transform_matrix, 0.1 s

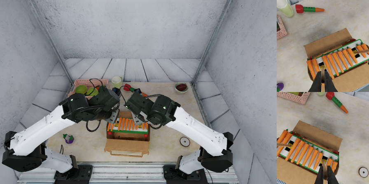R 195 -67 331, 55 20 -81, 35 -94 1, 7. L 202 58 331, 52 -26 -81, -45 -89 -1, 7. Camera -145 -56 875, 66 0 -75, 0 -100 1
right matrix: 0.757 0.350 0.552 0.195 0.290 -0.937 0.197 -0.067 0.586 0.011 -0.810 0.331; gripper: 0.007
left matrix: 0.724 -0.450 0.524 0.202 -0.370 -0.893 -0.256 0.058 0.583 -0.008 -0.813 0.331; gripper: 0.007

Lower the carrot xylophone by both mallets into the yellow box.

right matrix: 0.738 0.342 0.582 0.199 0.267 -0.940 0.214 -0.066 0.620 -0.002 -0.785 0.341; gripper: 0.000
left matrix: 0.703 -0.441 0.558 0.204 -0.345 -0.897 -0.275 0.062 0.622 0.001 -0.783 0.340; gripper: 0.000
